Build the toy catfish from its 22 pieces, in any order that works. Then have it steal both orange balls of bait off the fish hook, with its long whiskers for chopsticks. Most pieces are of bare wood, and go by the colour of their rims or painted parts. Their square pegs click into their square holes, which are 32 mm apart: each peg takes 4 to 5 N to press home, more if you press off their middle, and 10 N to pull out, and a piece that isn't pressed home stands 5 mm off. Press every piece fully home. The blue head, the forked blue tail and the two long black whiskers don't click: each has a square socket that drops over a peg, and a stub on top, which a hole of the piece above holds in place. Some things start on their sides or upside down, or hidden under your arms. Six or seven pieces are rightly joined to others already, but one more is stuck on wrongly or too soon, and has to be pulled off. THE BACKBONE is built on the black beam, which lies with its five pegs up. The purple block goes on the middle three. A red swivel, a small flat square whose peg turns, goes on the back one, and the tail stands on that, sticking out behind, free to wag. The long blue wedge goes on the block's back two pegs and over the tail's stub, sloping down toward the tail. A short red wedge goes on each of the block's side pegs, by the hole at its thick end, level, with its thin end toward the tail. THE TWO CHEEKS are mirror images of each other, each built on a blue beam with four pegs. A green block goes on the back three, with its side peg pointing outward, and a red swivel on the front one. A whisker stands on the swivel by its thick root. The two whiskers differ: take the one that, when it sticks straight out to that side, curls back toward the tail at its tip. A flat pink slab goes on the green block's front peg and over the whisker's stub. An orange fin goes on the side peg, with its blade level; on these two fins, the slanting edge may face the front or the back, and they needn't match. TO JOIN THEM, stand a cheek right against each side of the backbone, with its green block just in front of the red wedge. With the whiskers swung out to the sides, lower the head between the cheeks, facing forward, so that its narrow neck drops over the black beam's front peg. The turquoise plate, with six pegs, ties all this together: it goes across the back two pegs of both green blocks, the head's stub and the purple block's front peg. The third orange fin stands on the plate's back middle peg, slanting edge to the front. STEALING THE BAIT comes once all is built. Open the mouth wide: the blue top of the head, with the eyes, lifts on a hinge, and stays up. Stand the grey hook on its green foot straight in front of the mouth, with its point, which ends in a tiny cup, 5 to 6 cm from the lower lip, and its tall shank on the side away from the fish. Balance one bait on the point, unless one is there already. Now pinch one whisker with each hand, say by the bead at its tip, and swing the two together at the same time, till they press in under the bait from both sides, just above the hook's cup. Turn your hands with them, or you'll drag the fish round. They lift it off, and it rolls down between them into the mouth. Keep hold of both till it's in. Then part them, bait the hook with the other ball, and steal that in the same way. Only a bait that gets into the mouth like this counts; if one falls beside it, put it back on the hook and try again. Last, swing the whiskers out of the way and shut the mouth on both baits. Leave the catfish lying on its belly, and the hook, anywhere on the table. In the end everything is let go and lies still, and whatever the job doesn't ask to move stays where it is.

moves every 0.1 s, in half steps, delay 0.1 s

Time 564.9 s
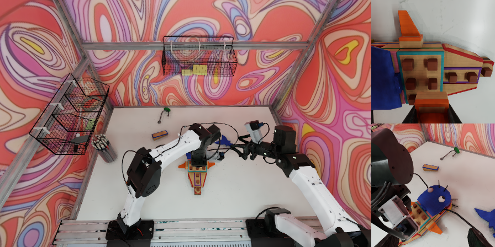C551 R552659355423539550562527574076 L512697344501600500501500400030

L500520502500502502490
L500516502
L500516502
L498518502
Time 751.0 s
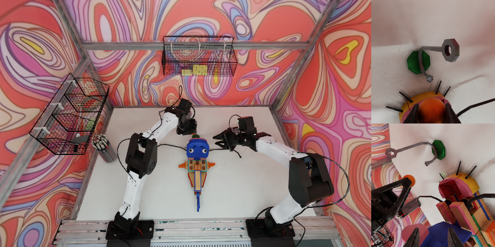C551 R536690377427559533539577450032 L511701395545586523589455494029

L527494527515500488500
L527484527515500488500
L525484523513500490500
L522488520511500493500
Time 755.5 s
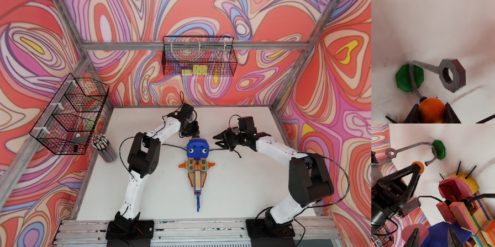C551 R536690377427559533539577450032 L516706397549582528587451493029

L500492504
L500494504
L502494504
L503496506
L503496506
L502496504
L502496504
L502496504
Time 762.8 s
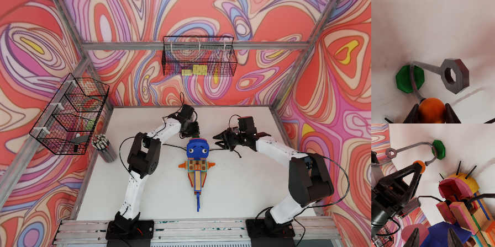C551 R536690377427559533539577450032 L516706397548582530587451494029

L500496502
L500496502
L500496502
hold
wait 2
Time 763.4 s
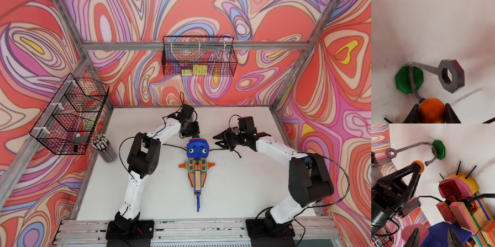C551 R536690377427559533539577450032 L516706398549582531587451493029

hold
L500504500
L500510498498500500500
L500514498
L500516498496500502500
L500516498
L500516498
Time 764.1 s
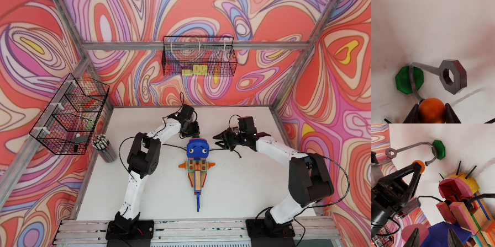C551 R536690377427559533539577450032 L516706398548582531587451493029

L500516500
L500516500
L500516500
L500516498
L500516498
L500516498
L500516500
L500516498
L500516500
L500516500
L500516500
L500516500
L500516498
L500516500
L500518500
L500520498
L500524498
L500526498
L500526498
L500526498
L500526498
L500526498
L498526496494500503500
L498520496
L498518496
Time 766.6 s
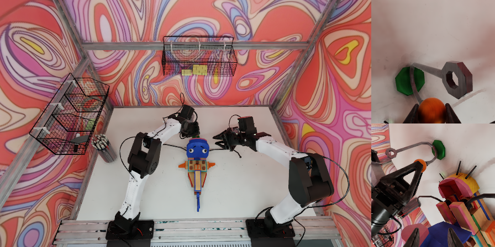C551 R536690377427559533539577450032 L516707398548582531587451494029

L498516498
L498516498
L498516498
L500516496
L498516496
L498516498
L498516498
L500516496
L498516498
L498516498
L500516498496500502515
L498516498496500502515
L498514498496500500510
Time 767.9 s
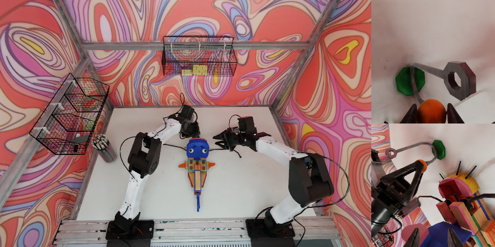C551 R536690377427559533539577450032 L516708398548582530587451494043

L500508498
L500506498
L500506498
R509482493508500483500 L500506498
R516464486518502464500 L500506498
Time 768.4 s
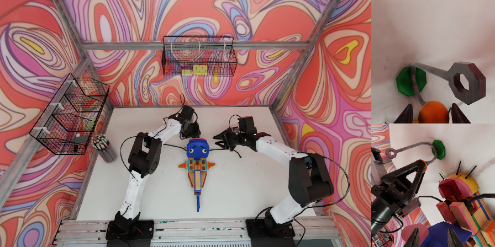C551 R536690377427560533540576450032 L516709398548583530587452494043

R529464474523498439500 L487476491500500500500
R538462465529494420500 L476444483
R552482462528488408500 L465398476508502501500
R563508456522486399500 L460350470516506502500
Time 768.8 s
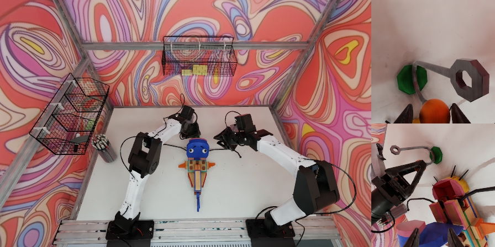C551 R538684372450576540567564463032 L515704395547583529588452493043

R571520455520482393500 L441322463530512513500
R576516457520478393500 L424320453539516524500
R578512459520472393500 L400362439553522540500
R580508460520470393500 L383404427563526555500
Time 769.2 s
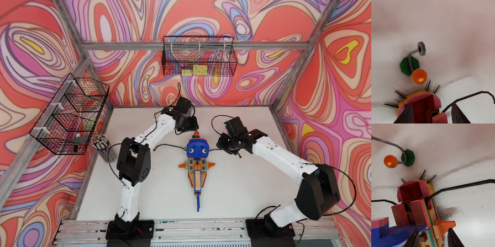C551 R544689365484589543594527479032 L506679388543580542590464476043

R578502463522466395500 L370456421566526567496
R576498465524464395500 L374470434573528572500
R576500465524464395500 L375474444576528578495
R577496469524464395500 L379468448578528580500
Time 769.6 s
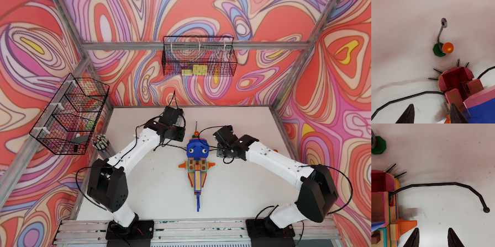C551 R549692359512586550599488498032 L487679374526579556591499459039

R571492474526464398500 L379470448576524584500
R568488478531464400500 L377478446574520586500
R564496478530464398500 L384520453564512583495
R556502481532464398500 L395556460555506578495
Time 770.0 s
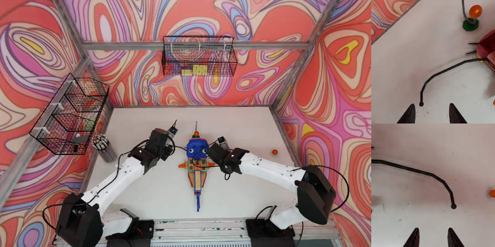C551 R557696353536569562581443516032 L468683361507564576574548453036

R551520492533468404500 L421588483541502562500
R546538501534472409500 L446598504531500545500
R541522523529482440500 L475546543529498523500
R531494543529490468500 L492500569529498507500
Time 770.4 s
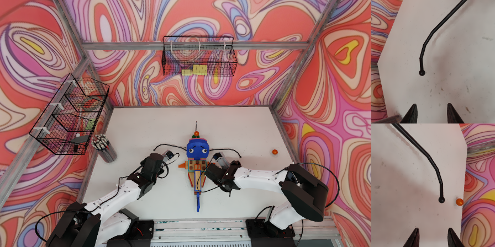C551 R565706350549545575545413522032 L457706355491560580552571452034

R511474545525496489500 L498464565530498495500
R506474534519500492500 L497460543525498493500
R502478518513500492500 L505462526519500492500
R509484507509502491500 L504472516513500494500
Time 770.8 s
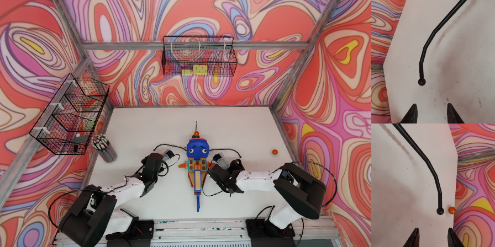C551 R565705355547538580542411518032 L457705362490553584552575459034

R512488503507504491500 L501480510509500495500
R516490498505506491500 L501484508507500495500
R518492498505506491500 L499486506507498495500
R518492498505506491500 L499486506507498495500
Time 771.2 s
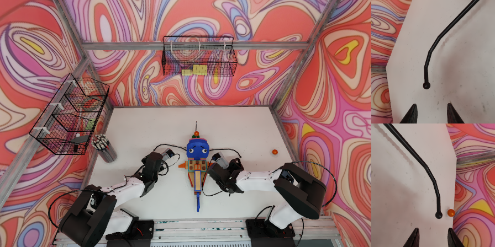C551 R565705356546538580542411518032 L457704362491552585553575460034

R518492498505506491500 L499486506505498495500
R516492498505506491500 L499488506505498495500
R518492498505506491500 L498488504505498495500
R516494498505504491500 L498488504505498495500
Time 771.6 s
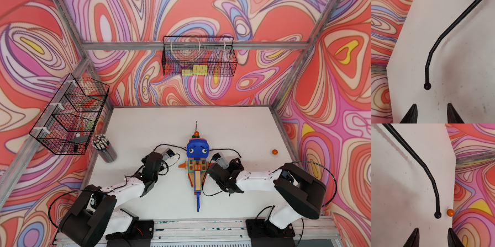C551 R565704356547537580541411517032 L457704362491552585553575460034

R514494498503504494500 L498488504505498495500
R514496498503504494500 L498488504505498495500
R514496498503504494500 L498488504505498495500
R512496499503504494500 L498488504505498495500
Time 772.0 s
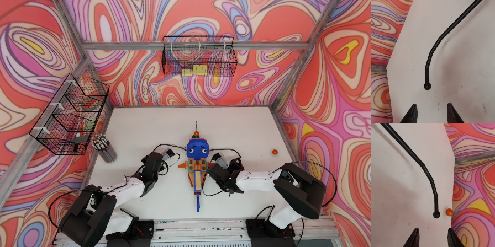C551 R565704356547536580541410516032 L457704362491551585553575461034

R512496499503504494500 L498490504
R512496499503504494500 L498492502
R512496497501504494500 L498494502
R512496497501504494500 L496496500
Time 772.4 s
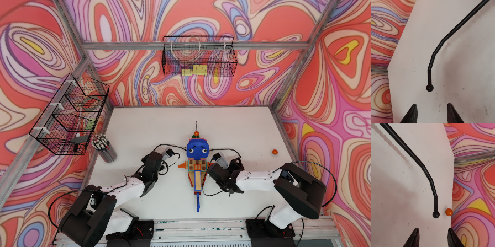C551 R565704356548536580541410516032 L457703363491550586554575462034

R510498499 L496496500
R508496499 L496498500
R508496499
R508496499
R508496499
R506496499
R506496499
R506496499
R506496499
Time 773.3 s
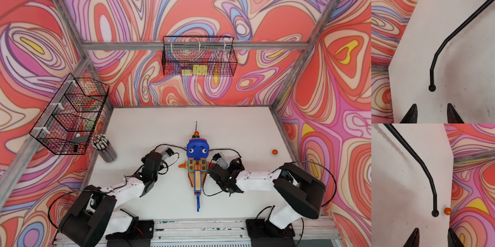C551 R566704355549535580539409516032 L457702363491549587555575463034

R506496499
R506496499
R504496502
hold
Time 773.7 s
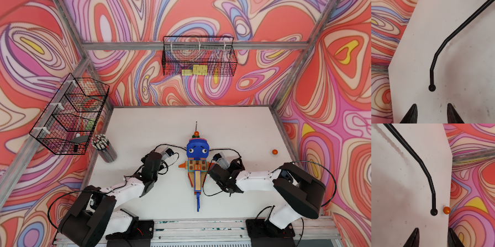C551 R567704355550535580539409515032 L457703363491550586555575463034

hold
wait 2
R508504513 L500500520502502502500
R515510524 L500500536
R513512525 L502502536
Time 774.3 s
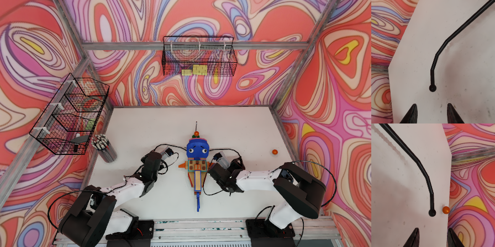C551 R569704357552533579539409513032 L455704365490550586555575463034

R509514525 L507500541
R503516526498494502500 L509494543506504499500
R503516526498492502500 L509496543506504501500
R501518522498492502500 L508498537506504501500
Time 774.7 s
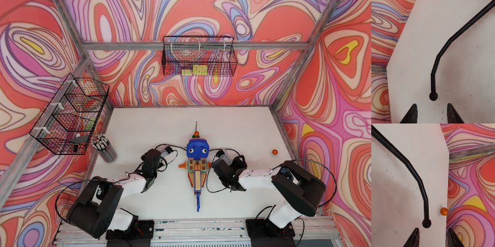C551 R572705360553532578538408512032 L455706368490550586555575463034

R494516521498490504500 L510496535506504501500
R492514519496492504500 L508492533506504501500
R491510513496492504500 L507494523
R489510507496492504500 L506498513502504502500
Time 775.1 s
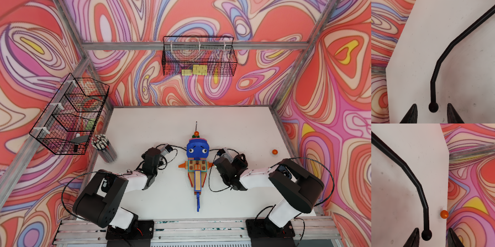C551 R573706363553532578537408512032 L455707371490549587555575464034

R487508506496492504500 L505504505498504502500
R488510503496492504500 L504506504
R490510503496492504500 L502508504
R490510501496492504500 L504508504
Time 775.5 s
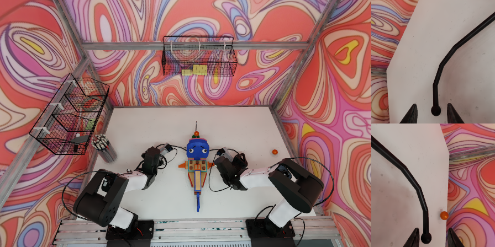C551 R573706363552532579537408512032 L455706371491549587555575464034

R490510501496494504500 L502508504
R492510501496494504500 L502506504
R492510501496494504500 L502506504
R492510501496494504500 L502506504
R492510501496494504500 L502506504
R492510501496494504500 L502506504
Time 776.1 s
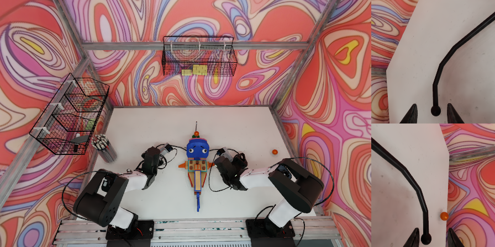C551 R573706363552532579538408512032 L455706371491549587555575464034

R494510501496494504500 L502506504
R496508498 L502504504
R496504500 L502502504
L502498504
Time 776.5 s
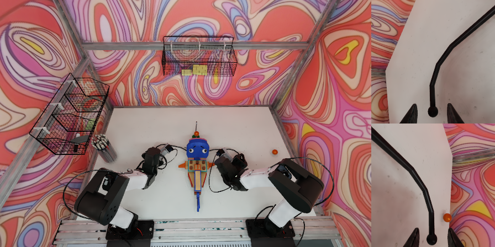C551 R572707363550534580539409515032 L455707372491550586554575462034

hold
hold
hold
R498498500502500500495 L500500500500500500495
R498498500502500500495 L500500500500500500495
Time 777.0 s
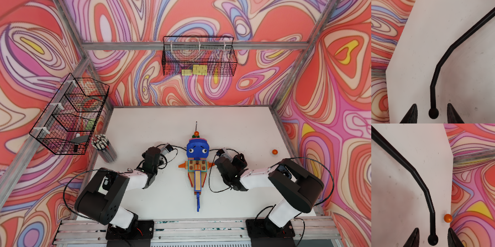C551 R572707363549534580539409515030 L455707372491550586554575462032

R500498500500500500490 L500500500500500500490
R500500500500500500490 L500500500500500500490
R500500498500500498490 L500500500500500500490
R500500498500500500490 L500500500500500500490
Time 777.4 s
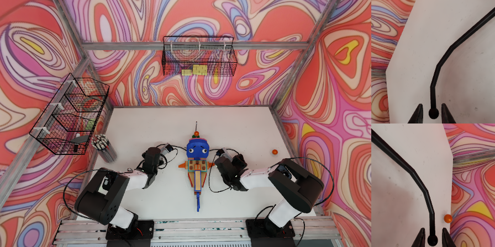C551 R572707363549534580539409515017 L455707372491550586554575462018

R500500500500500500492 L500500500500500500491
R500500500500500498494 L500500500500500500493
R500500498500500498495 L500500500500500500494
R500500498500500500495 L500500500500500500495
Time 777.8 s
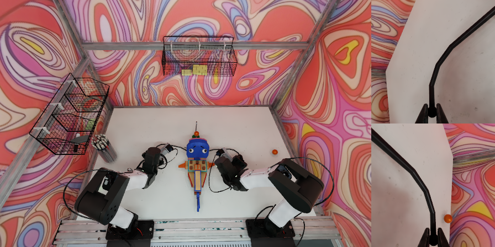C551 R572707363549534580539409515010 L455707372491550586554575462010

R500500498500500500495 L500500500500500500495
R500500498500500500505 L500500500500500500495
L500500500500500500505
hold
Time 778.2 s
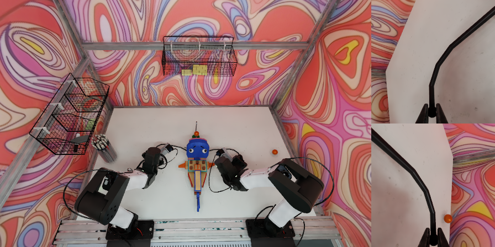C551 R572707363549534580539409515010 L455707372491550586554575462010

hold
R495496513502494500500 L507496507502506500500
R491492523504488502500 L514492514504512500500
R483486544506474501500 L520486532506524499500
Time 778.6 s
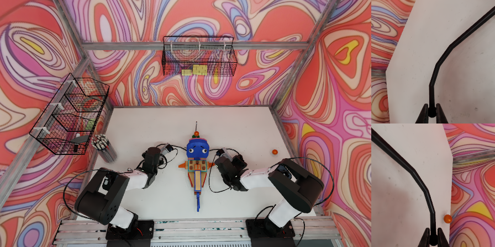C551 R572707365547534581539409515010 L456707373493550586553575461010

R477480561508462501500 L527482545508534499500
R471478578508448499500 L537482558506546499500
R462474589510438499500 L544482563508554499500
R455474596510434499500 L546486563506556499500
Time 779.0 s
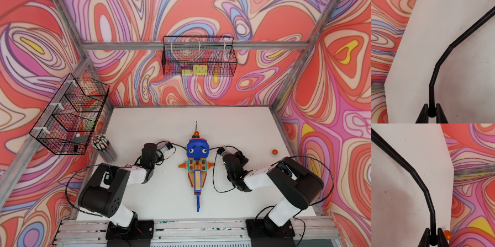C551 R572707374531534589535409523010 L457707382508550586545575452010

R451474596510434499500 L547490559504556500500
R446478591508436499500 L549492555504554500500
R444480587508436497500 L550496551502554498500
R439484582506436497500 L554498548500552498500
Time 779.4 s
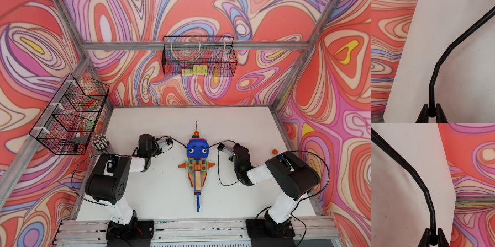C551 R569707385511534593529409530010 L461707391525550583534576444010

R437488578506436499500 L555500544500552498500
R432492572504436498500 L557500540498552498500
R429494569502438498500 L559502535498552496500
R427496563502438498500 L560504533496550496500
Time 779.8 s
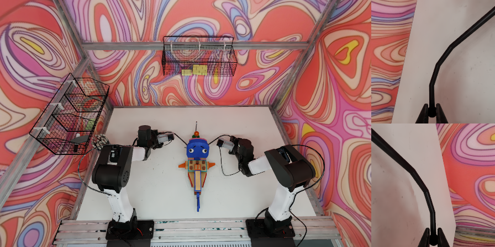C551 R564707397486534593520409536010 L467706401543550575520576438010

R424498557500438500500 L562504529496550496500
R421500551500440500500 L563506523496550496500
R421502546498440500500 L565506521494550497500
R418502540498440500500 L568506514494550497500
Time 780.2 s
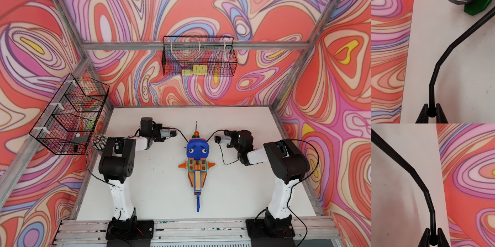C551 R553706408460534585508409540010 L476706410561550562504576435010

R418504536498440500500 L570506512494550497500
R415504528498440500500 L573506506494550497500
R414506522496440500500 L575508501492550497500
R423504517496448500500 L566506498492544499500
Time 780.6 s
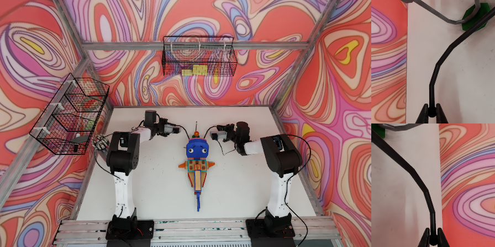C551 R544706414442534574499409541010 L485706415572550549491576436010

R433504512498456500500 L558506495494536499500
R451500508500468502500 L543504493494526499500
R463496508502476502500 L532504494496518496500
R478500503500486502500 L521508489494512497500
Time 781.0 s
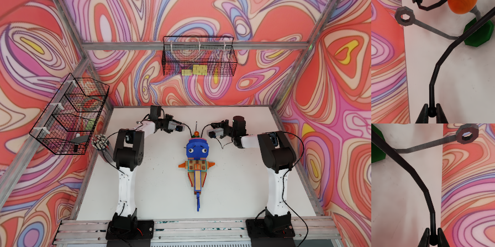C551 R537706417431534564493409541010 L492706417578550539481577438010

R486504500500492500500 L513514488494506497500
R490504497500494500500 L511512487494506497500
R490504497500494500500 L511512487496506496500
R490504497500494500500 L511512487496506496500
R492504497500494500500 L511512487496506496500
R490504497500494500500 L511512487496506496500
R490504497500494500500 L511512487496506496500
R490504497500494500500 L511512487494504497500
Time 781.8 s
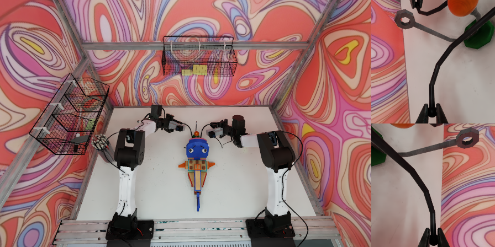C551 R537706417431534564492409541010 L492706417578549538481577439010

R490504497500494500500 L509512487494504497500
R490504497500494500500 L507512489494502499500
R492504497 L505514489494502499500
R494504497 L505514489494502499500
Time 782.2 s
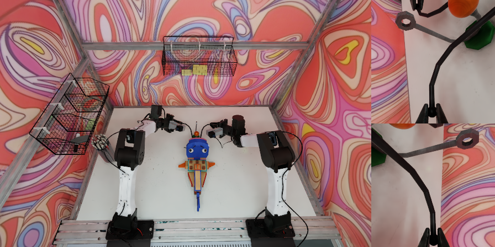C551 R536706417430534563492409540010 L492706417578549538481577439010

R496504496 L503514490494502499500
R496504496 L503514490494502499500
R496504496 L503514490492502499500
R496504496 L503514490492502499500
R496504496 L503514490492502499500
R498504496 L503512488492502499500
R498504496 L505512487492502499500
R498504496 L505512489494502499500
R498504496 L503512490494502499500
R498504496 L503512490494502499500
R497504494 L503512488492502499500
R497504494 L502512486492502499500
R497504492 L502512484492502499500
R499504490 L502512482492502499500
R499504490 L502512480492502499500
R499504488 L504512479492502499500
R499504488 L502512480492502499500
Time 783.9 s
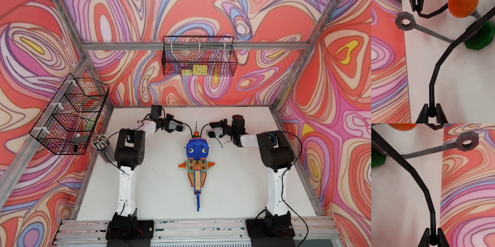C551 R536706417430534563492409540010 L492706417579548538482577439010

R499504488 L502512480492502499500
R499504488 L502512482492502501500
R499504488 L502512482492502501500
R499502490 L502510482494500501500
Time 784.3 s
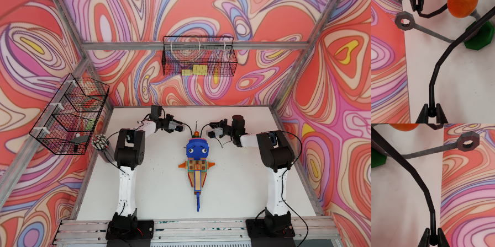C551 R536707416430534563492409540010 L492706417579548537482577439010

R497500492 L502510484494500501500
R497498494 L500508484
R497498494 L502506486
R497498494 L502506486
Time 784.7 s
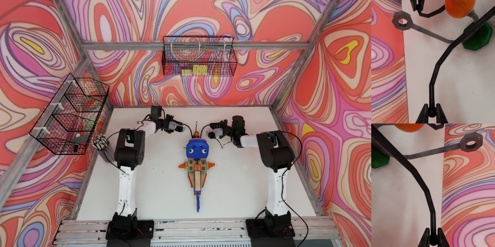C551 R536707416430534562491409540010 L492707417579548537482577438010

R497498494 L502506486
R497498494 L502506486
R497498494 L502506486
R498496496 L502504486
R498496496 L503502488
R498496498 L503498490
R498496498 L501498490
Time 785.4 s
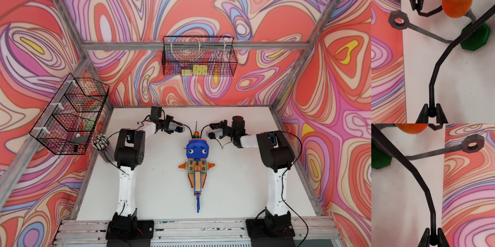C551 R536707416429534562491409540010 L492708416579548537483576438010

R498496498 L503498490
R498496498 L503498490
R498496498 L503498490
R498496498 L503498490
R498496498 L501496492
R500496500 L501496492
L503496494
R500496502 L503496494
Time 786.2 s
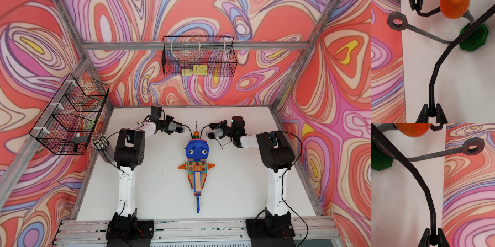C551 R536707415429534562491409540010 L492708416579549537482576438010

R500496502 L501496494
R500496502 L504496496
R500496502 L504496496
R500496502 L502496496
R500496502 L502496496
R500496502 L504496496
R502496502 L502496496
R495496505500498502500 L510496499498506500500
R489496507500494502500 L516496502498510500500
R483496510500490502500 L523496503498514500500
R482494514500488502500 L525500507498514498500
R482496516502488502500 L525504509496514496500
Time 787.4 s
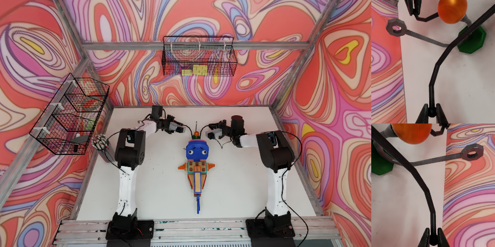C551 R533706415427536558489409541010 L494707416580551533477576439010

R482498516502488504500 L525504509498514496500
R486504516502490504500 L523502509498512496500
R486504518504490504500 L521502508498512496500
R488502516504490504500 L519504508498510496500
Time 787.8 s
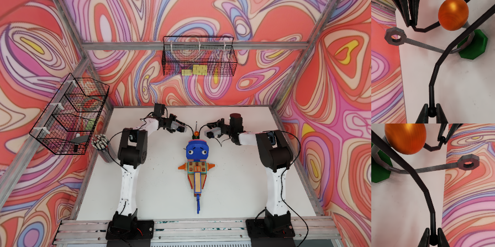C551 R531706415425536555487410541010 L497707416582550528474576440010

R488502516504490504500 L519502508498510496500
R490502515504492502500 L515502506498508496500
R490502515504492502500 L515502508498508496500
R492502515506494503500 L513502509498506496500
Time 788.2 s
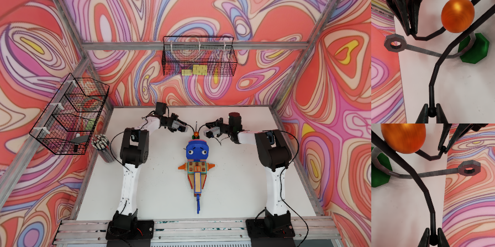C551 R529706416423536552485410541010 L499707416583550525471576441010

R494502515506494503500 L511502507498506496500
R496502515504496504500 L507502507
R498502514504496504500 L505502507
R500502514504498504500 L505502507
